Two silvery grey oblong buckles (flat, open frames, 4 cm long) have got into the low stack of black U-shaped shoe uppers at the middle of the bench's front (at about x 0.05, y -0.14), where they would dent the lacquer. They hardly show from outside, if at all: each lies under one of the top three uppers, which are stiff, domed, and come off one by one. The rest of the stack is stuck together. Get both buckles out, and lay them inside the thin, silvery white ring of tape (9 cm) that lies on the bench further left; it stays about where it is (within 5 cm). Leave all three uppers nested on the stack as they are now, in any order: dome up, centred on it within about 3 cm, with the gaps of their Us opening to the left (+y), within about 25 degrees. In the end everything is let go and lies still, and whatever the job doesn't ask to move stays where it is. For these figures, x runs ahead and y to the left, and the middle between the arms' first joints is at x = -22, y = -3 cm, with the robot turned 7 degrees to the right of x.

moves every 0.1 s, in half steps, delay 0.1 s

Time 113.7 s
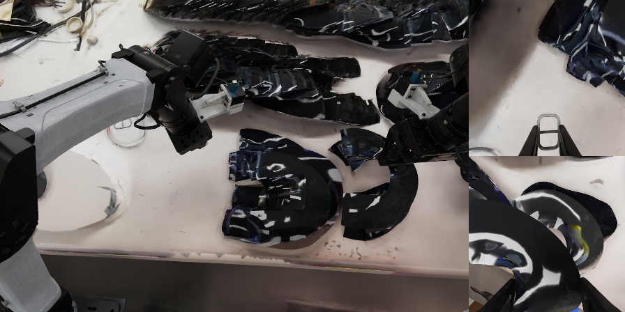C566 R574652314469595495593531519066 L485662330522597509543498410022

R405496494500502498500 L432476524511524487500
R407494498502506498500 L432476522513524487500
R412494499504508500500 L431476520513526487500
R414498499504508500500 L434474521513526487500
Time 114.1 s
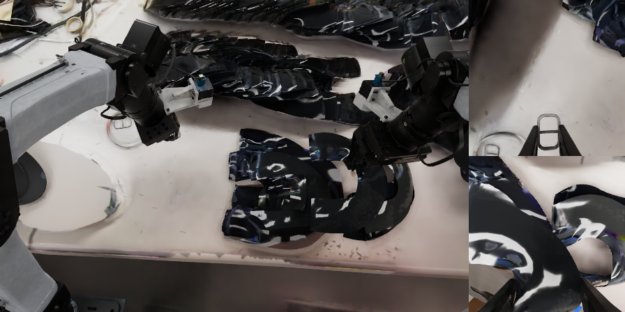C566 R559652313470595493593530522066 L471663335525596509537499407022

R414500499504510500500 L434476521513526487500
R416514503504510500500 L433480519511526487500
R422528502504508500500 L435486519511526489500
R450526504504508500500 L461486509509522489500
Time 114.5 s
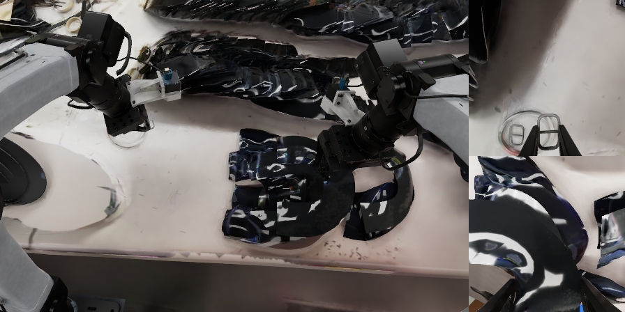C566 R545653312471595494593530522066 L458662340529595511530502405022

R471542508504508500500 L470498506505520492500
R485552511502508498500 L476506504503520492500
R489560509502506498500 L474512506503518490500
R493548511 L478506506503512492500
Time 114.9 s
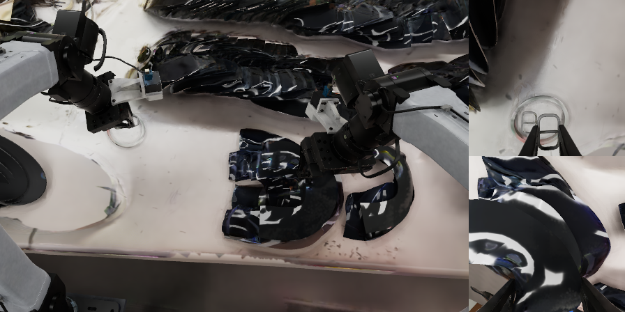C566 R540658311470595494593530520066 L451664342531594511523504403022

R493538509 L490506505503510492500
R495530510 L504510502503510492500
R495528508 L508514501503508492500
R496528504 L506516498501506492500
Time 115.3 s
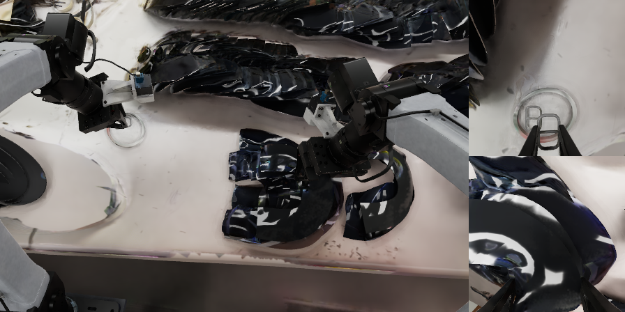C566 R539662311470595496593530519066 L447666343532594511520505402022

R496528502 L504514498501504492500
R498526502 L504514498501504492500
R498526502 L504514498501504492500
R498526502 L504512498501504492500
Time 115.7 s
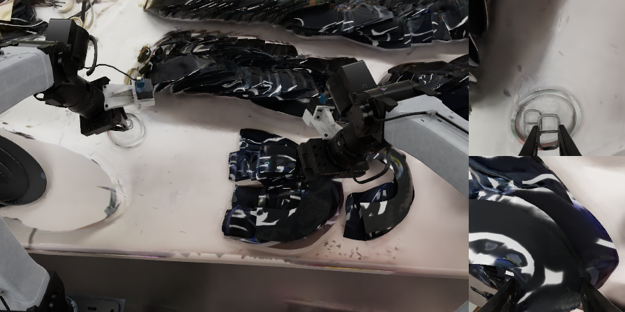C566 R539664312470595496593530519066 L447670344532594511519505402022

R498524500 L504506498501504492500
R498520500 L506500496501502492500
R498518500 L508496495501502492500
R498518500 L507496493500502494500
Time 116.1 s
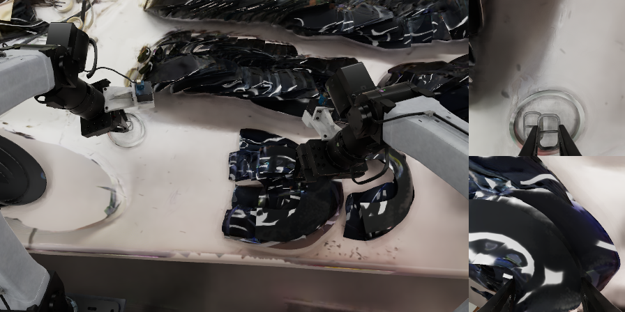C566 R539665312470595496593530519066 L447671344533594512518506402022

R498518500 L508494495500502494500
R500514498 L508494495500502494500
R500508500 L506494496500502494500
L504494496
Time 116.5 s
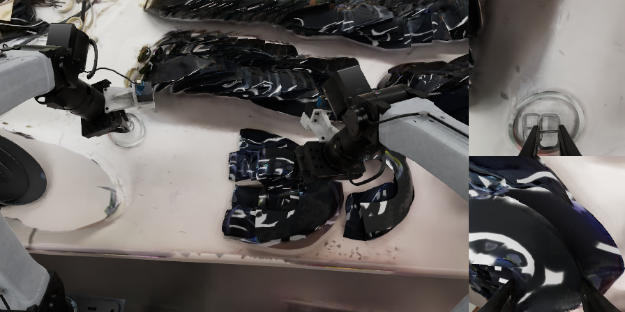C566 R539667312471596495594529519066 L447671344534593512518506402022

L502496496
L500498496
L500498496
L500496498
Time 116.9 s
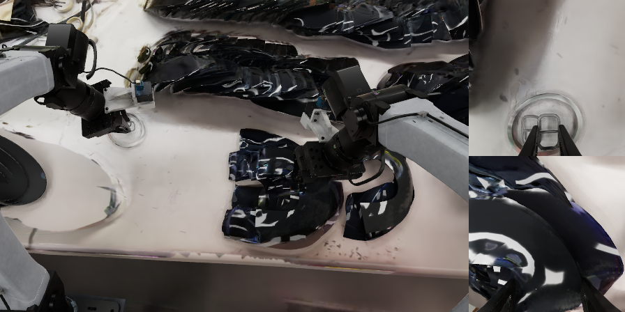C566 R539667312471596496594529519066 L448671343536593511517505402022

L500496498
hold
hold
hold
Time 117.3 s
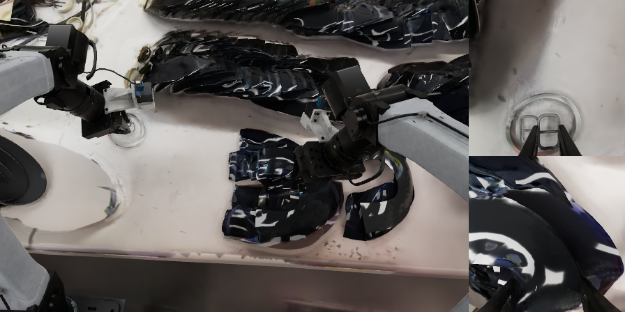C566 R539667312471596496594529519066 L448671343536593511517505402022

hold
hold
hold
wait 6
R500500500500500500514 L498506496
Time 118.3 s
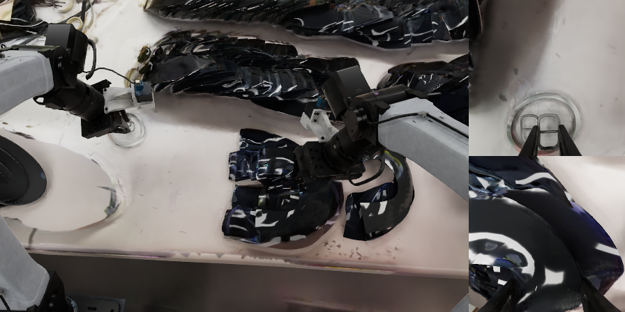C566 R539667312471596496594529519066 L448671343536593511517505402022

R500500500500500500512 L500510494496502500500
R500490500500500500507 L500514494
R502482500 L500514498
R506458502500498500500 L500518498496502500500
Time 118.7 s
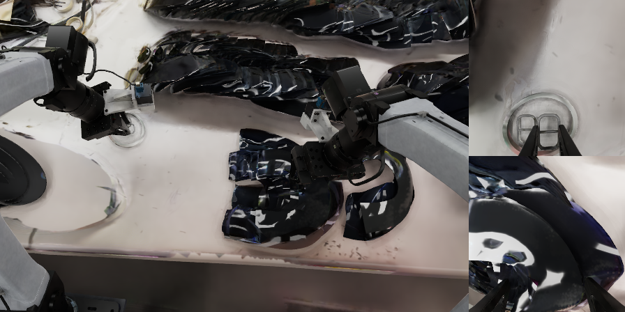C566 R539667312471596496594529519078 L448671342536593510517504402022

R510436505500494498500 L498520496
R531426508500490496500 L498520498
R553428508500484494500 L500522498494502500500
R579450504497484492500 L500524500494502500500
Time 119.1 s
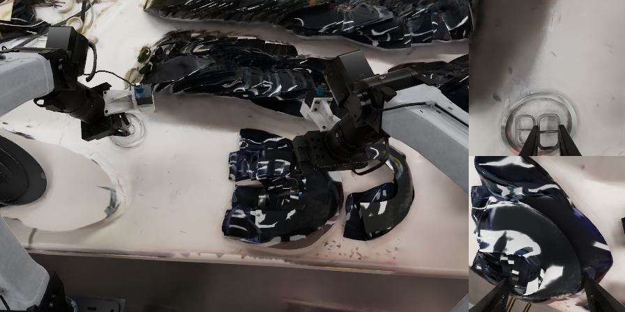C566 R539660314471596496593529522078 L448672342536593510517504402022

R593466502495482490500 L500524500494502500500
R595482502493480491500 L498524500494502500500
R591492503493476491500 L500522500
R591500505493474491500 L498520500
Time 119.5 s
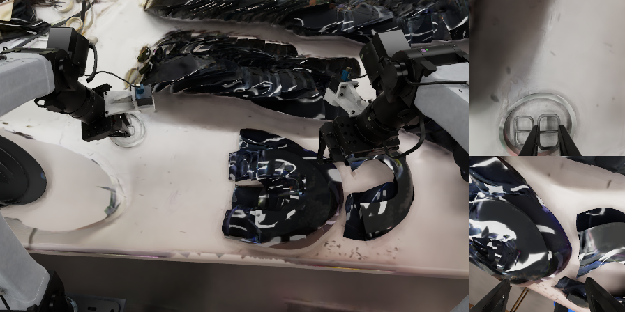C566 R552654318475597494593526527078 L448672342536593509517503401022

R591500505493474491500 L500520500
R591496507495474490500 L500520502
R591494507495476490500 L498516502
R564494499495480492500 L498506506
